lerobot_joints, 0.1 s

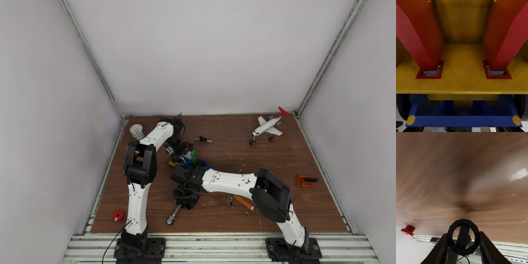R joints 64 122 92 -42 -16 95, 161 148 49, -12 39 -91, -49 -82 -29, 41. L joints -16 129 108 -78 29 -72, 368 119 67, -27 -43 -86, 86 -51 -1, 72. Camera -110 37 879, 64 3 -77, 1 -100 -4
{"right_j1.pos": 64.2, "right_j2.pos": 121.5, "right_j3.pos": 92.4, "right_j4.pos": -41.5, "right_j5.pos": -15.9, "right_j6.pos": 95.4, "right_grip.pos": 45, "left_j1.pos": -16.4, "left_j2.pos": 129.3, "left_j3.pos": 108.2, "left_j4.pos": -77.9, "left_j5.pos": 29.3, "left_j6.pos": -72.3, "left_grip.pos": 78}

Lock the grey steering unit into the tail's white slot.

{"right_j1.pos": 62.0, "right_j2.pos": 109.6, "right_j3.pos": 85.5, "right_j4.pos": -38.5, "right_j5.pos": -11.0, "right_j6.pos": 75.2, "right_grip.pos": 0, "left_j1.pos": -16.4, "left_j2.pos": 129.3, "left_j3.pos": 108.2, "left_j4.pos": -77.9, "left_j5.pos": 29.3, "left_j6.pos": -72.3, "left_grip.pos": 67}
